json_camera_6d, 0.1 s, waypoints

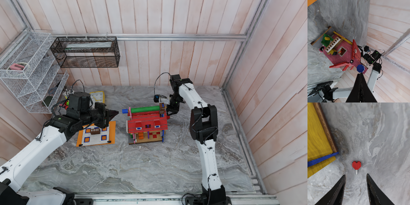R 91 50 1005, -26 57 78, 19 -76 62, 44. L -175 46 773, 62 -9 78, 10 -98 -20, 3. Camera 877, 0 -64 -77
{"right": {"position": [0.091, 0.050, 1.005], "rotation": [-0.947, -0.307, -0.092, 0.186, -0.761, 0.622], "gripper": 0.044}, "left": {"position": [-0.175, 0.046, 0.773], "rotation": [-0.778, -0.199, 0.596, 0.099, -0.976, -0.196], "gripper": 0.003}}

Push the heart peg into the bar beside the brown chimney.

{"right": {"position": [0.087, 0.057, 1.020], "rotation": [-0.947, -0.308, -0.085, 0.191, -0.760, 0.621], "gripper": 0.044}, "left": {"position": [-0.175, 0.046, 0.773], "rotation": [-0.784, -0.194, 0.589, 0.093, -0.976, -0.198], "gripper": 0.003}}
